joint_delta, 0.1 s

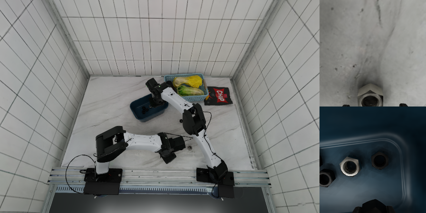R joints 44 143 132 -63 4 14, 440 25 64, 26 12 -96, 40 -92 -1, 23. L joints -74 109 69 -42 -2 -19, 106 -45 32, 7 -12 -99, -82 -57 1, 41. Camera -180 -4 992, 55 1 -84, 1 -100 0

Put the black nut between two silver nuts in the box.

R501539488562497479477 L501518480528500495501
